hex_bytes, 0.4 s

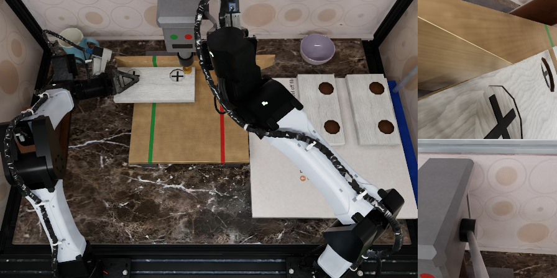R 24 527 465, -8 26 96, 100 1 9, 32. L -249 836 537, 83 37 42, 52 -79 -32, 91. Camera 942, -1 92 39, 100 1 0

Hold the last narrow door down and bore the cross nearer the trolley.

800800800800800800FFF7EC786625AB29BA89B099
